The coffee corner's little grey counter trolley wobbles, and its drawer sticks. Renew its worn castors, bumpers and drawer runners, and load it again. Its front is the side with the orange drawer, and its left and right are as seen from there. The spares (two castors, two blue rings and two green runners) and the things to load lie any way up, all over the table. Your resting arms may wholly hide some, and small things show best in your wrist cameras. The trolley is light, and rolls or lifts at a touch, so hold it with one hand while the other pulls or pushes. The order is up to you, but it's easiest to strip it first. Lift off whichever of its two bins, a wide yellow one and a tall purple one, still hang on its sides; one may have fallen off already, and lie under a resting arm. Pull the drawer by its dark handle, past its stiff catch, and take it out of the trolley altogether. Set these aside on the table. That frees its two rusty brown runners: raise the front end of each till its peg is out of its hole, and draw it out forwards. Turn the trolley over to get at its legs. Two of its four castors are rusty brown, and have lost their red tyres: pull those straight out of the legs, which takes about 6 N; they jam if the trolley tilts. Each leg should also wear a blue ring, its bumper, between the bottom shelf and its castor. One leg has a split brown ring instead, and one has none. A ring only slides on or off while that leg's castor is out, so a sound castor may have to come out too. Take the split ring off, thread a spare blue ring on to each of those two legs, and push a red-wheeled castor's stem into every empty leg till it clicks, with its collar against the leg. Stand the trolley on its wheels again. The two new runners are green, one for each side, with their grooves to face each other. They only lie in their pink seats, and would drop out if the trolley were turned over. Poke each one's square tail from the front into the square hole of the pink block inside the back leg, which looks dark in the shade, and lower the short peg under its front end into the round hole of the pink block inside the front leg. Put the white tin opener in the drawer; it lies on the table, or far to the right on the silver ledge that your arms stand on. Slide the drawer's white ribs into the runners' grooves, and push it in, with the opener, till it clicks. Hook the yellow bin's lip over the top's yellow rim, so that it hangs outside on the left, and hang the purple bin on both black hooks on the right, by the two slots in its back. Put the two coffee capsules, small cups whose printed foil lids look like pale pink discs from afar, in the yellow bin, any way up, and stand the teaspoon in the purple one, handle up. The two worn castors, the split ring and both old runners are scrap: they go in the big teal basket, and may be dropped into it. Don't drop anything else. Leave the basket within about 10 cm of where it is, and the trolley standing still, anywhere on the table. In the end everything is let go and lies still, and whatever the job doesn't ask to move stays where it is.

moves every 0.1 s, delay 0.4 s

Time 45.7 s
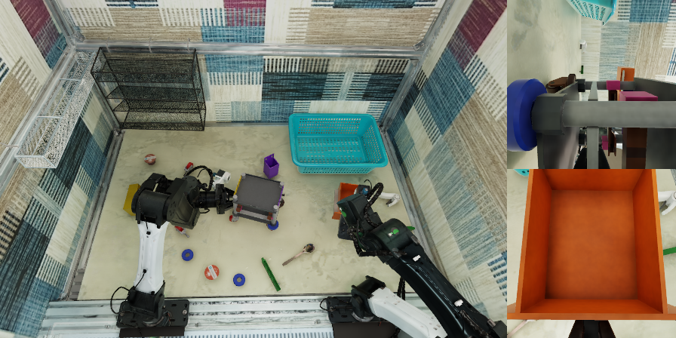C555 R574703348512581558599496485011 L495726379600502505502400503006

R500508536508482505490 L499501504500496500496
R510513540508485505490 L500501504500497500496
R504508536508486504490 L499501504500497500496
R500510538510484504490 L499501504500497501496
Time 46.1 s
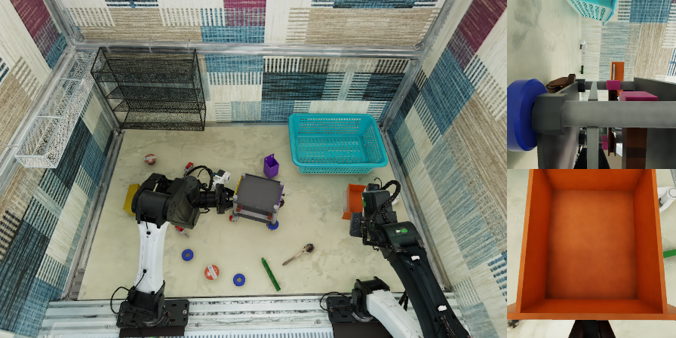C555 R583709351510583554599496488011 L495726379600502505502400503006

R500513541511485504490 L499501504500497501496
R507518543511487504490 L500501504500497501496
R503512538511489503490 L500501504500497501496
R502511540512489503490 L499501504500497501496
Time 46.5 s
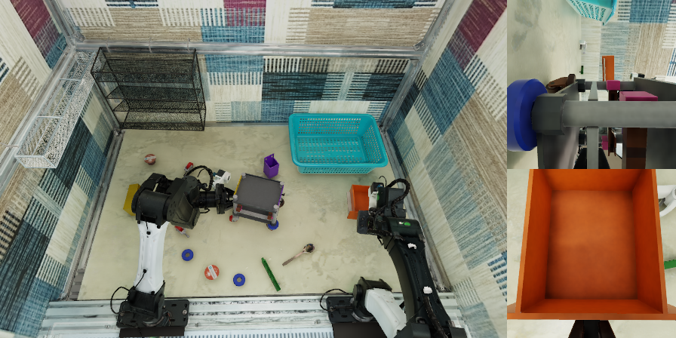C555 R590716356508586550600496491011 L495726379600502505502400503006

R503512542513489503490 L499501504499497501496
R507520543512490503490 L499501504500497501496
R504516536511491503490 L500501504500497501496
R500511534513491502490 L500501504500497501496
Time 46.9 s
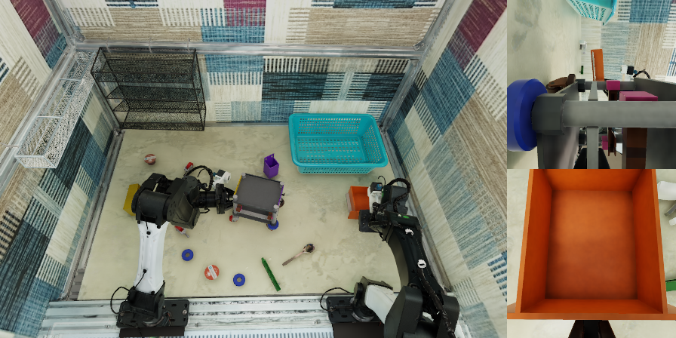C555 R594724361505587549600497494011 L495726379600502505502400503006

R498507533514491502490 L499501504500497501496
R498509530513492502490 L499501504500497501496
R497510526511493503490 L499501504499497501496
R497506524511493503490 L500501504500497501496
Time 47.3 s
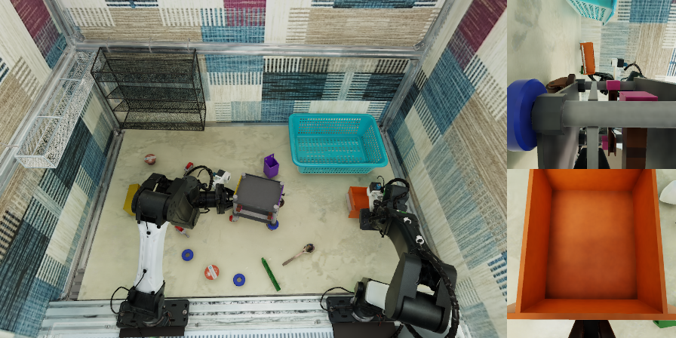C555 R598733366503588547600498496011 L495726379600502505502400503006

R496502524511493503490 L500501504500497501496
R494503519510493503490 L499501504500497501496
R492505516509493503490 L499501504499497501496
R492506513508494503490 L499501504500497501496
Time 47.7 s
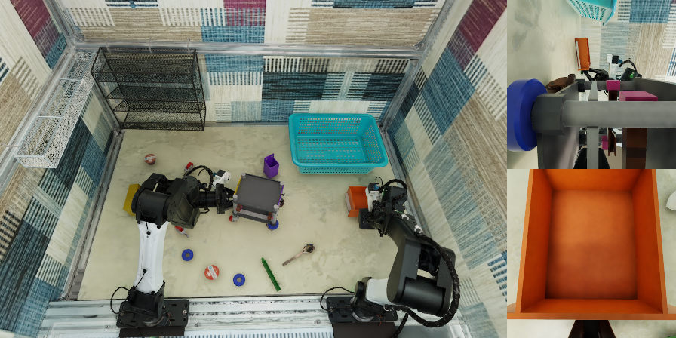C555 R600738370503587549600498497011 L495726379600502505502400503006

R491508511507494503490 L500501504500497501496
R491509509506494504490 L500501504500497501496
R491508508505494504490 L499501504500497501496
R491507506504494504490 L499501504500497501496
